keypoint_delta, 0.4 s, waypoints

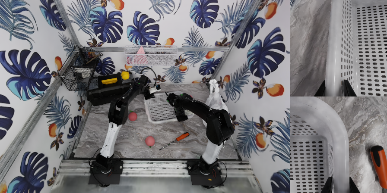R 266 780 440, 33 94 6, 15 1 -99, 21. L 66 779 657, 60 76 26, 20 17 -97, 26. Camera 878, 0 77 64, 100 0 0

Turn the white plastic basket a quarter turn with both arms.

R501503497504500491501499500 L506504503501497512504495503
